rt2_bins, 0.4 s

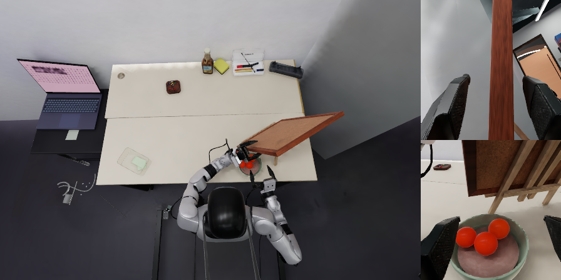R 211 -183 133, 97 23 -9, 23 -97 0, 81. L 278 -151 283, 12 -75 65, -79 -47 -39, 49. Camera 30 41 1096, 33 1 -94, -2 -100 -2

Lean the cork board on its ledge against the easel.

0 128 128 128 128 128 128 2 118 145 128 126 128 128 50
